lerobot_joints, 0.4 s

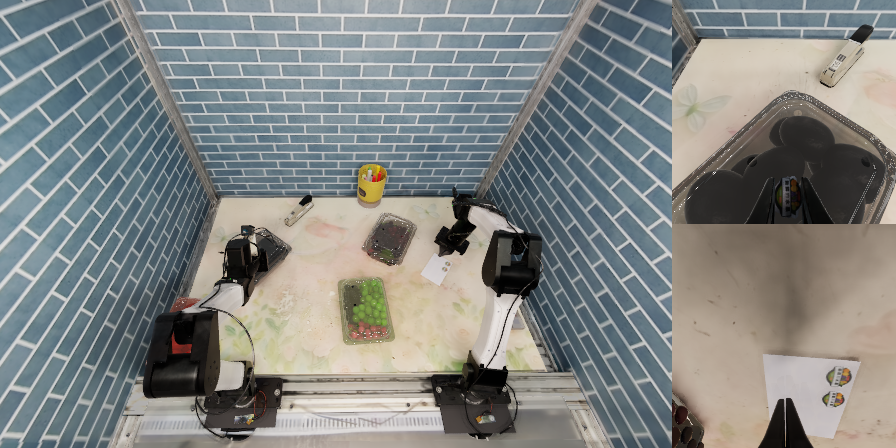R joints -6 126 101 -65 -10 31, 419 -326 43, 1 17 -99, -61 -78 -14, 0. L joints 1 80 33 14 -1 -1, 390 318 111, 84 4 -54, 5 -100 0, 17. Camera -123 68 874, 63 -2 -77, -1 -100 1
{"right_j1.pos": -6.4, "right_j2.pos": 125.8, "right_j3.pos": 100.8, "right_j4.pos": -65.2, "right_j5.pos": -9.7, "right_j6.pos": 31.1, "right_grip.pos": 0, "left_j1.pos": 1.5, "left_j2.pos": 79.8, "left_j3.pos": 33.2, "left_j4.pos": 14.4, "left_j5.pos": -1.3, "left_j6.pos": -1.2, "left_grip.pos": 18}

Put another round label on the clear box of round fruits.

{"right_j1.pos": -6.4, "right_j2.pos": 125.8, "right_j3.pos": 100.8, "right_j4.pos": -65.2, "right_j5.pos": -9.7, "right_j6.pos": 31.1, "right_grip.pos": 0, "left_j1.pos": 1.8, "left_j2.pos": 80.0, "left_j3.pos": 32.5, "left_j4.pos": 15.4, "left_j5.pos": 0.1, "left_j6.pos": -0.3, "left_grip.pos": 14}
